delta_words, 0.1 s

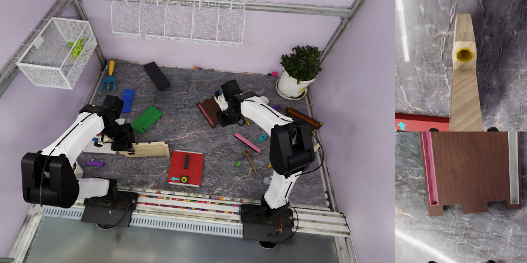R 139 801 521, -13 95 29, 91 0 41, 34. L -246 787 384, 27 96 2, -6 0 100, 34. Camera 888, 2 87 50, 100 -2 0

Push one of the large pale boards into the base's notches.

R right 0 tipaway 0 open 1 L down 2 away 1 tipleft 1 close 1
